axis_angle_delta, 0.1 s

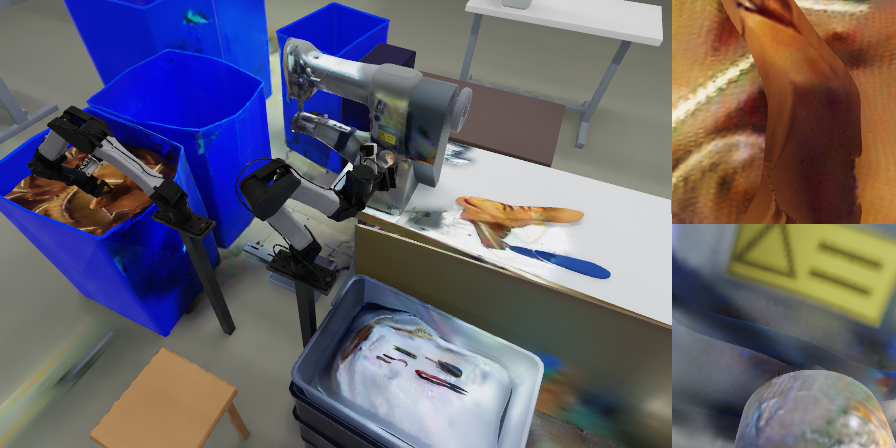R 333 -334 201, 100 0 -4, 2 -96 29, 84. L 18 651 -29, 60 5 -80, -9 -99 -14, 92. Camera -596 -645 1021, 59 30 -75, 45 -89 0

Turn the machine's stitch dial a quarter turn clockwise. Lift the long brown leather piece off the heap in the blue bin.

right position: 0.8 -0.4 1.1; rotation: -0.82 -0.58 -0.02 3.0; gripper: 8.4
left position: 0.1 -1.2 -0.5; rotation: -0.85 -0.52 0.02 4.9; gripper: 9.2
